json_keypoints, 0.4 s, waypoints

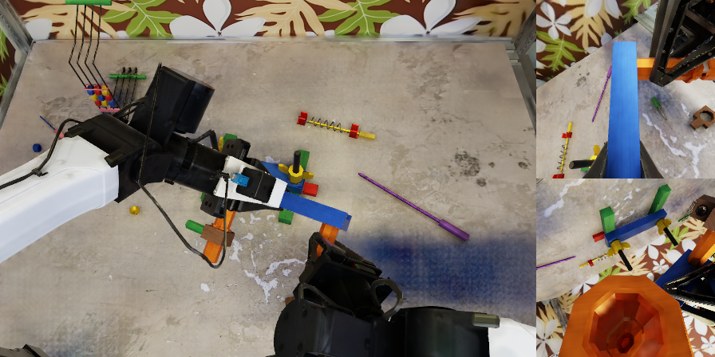R 181 -71 194, 85 17 -50, 12 85 51, 22. L 248 -9 194, -11 -85 -52, -86 34 -37, 22. Camera -6 -5 720, 48 1 -88, 1 -100 -1
{"right": {"points": [79.1, -91.2, 253.3, 178.7, -88.6, 183.1, 183.9, -52.8, 204.5]}, "left": {"points": [261.4, 92.5, 256.6, 229.9, -1.9, 186.5, 265.9, -16.3, 202.1]}}

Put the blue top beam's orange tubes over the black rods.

{"right": {"points": [79.0, -91.0, 253.3, 177.7, -94.1, 179.7, 184.6, -46.9, 208.0]}, "left": {"points": [261.9, 92.7, 258.7, 239.4, -5.6, 193.0, 256.6, -12.6, 200.5]}}
